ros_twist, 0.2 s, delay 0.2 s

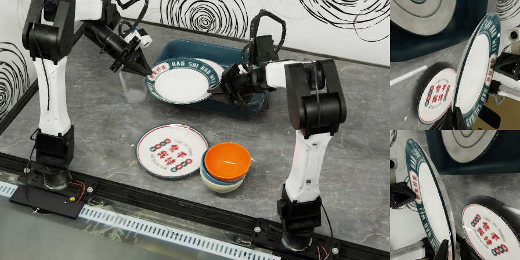R 296 -14 153, 12 81 -57, -14 -55 -82, 12. L 319 182 155, -2 -82 -58, -1 -58 82, 4. Camera -765 -302 1089, 68 22 -70, 31 -95 0

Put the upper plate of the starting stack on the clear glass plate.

right_twist: {linear: {x: -0.002, y: 0.002, z: 0.002}, angular: {x: 0.00, y: -0.01, z: 0.00}}
right_gripper: {position: 0.000}
left_twist: {linear: {x: -0.002, y: 0.000, z: 0.002}, angular: {x: 0.00, y: 0.00, z: 0.00}}
left_gripper: {position: 0.000}
